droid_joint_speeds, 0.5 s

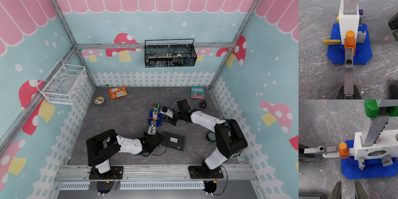R joints 22 95 56 -17 -38 -42, 320 -65 96, 17 74 -65, 97 -24 -1, 19. L joints -67 97 39 12 -46 -37, 256 16 58, 85 -16 -51, -19 -98 0, 10. Camera -125 46 876, 63 -1 -78, -1 -100 0

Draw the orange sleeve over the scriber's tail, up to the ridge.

[0.00, 0.00, 0.00, 0.01, 0.00, 0.00, 0.79, 0.00, 0.00, 0.00, 0.00, 0.00, 0.00, 1.00]
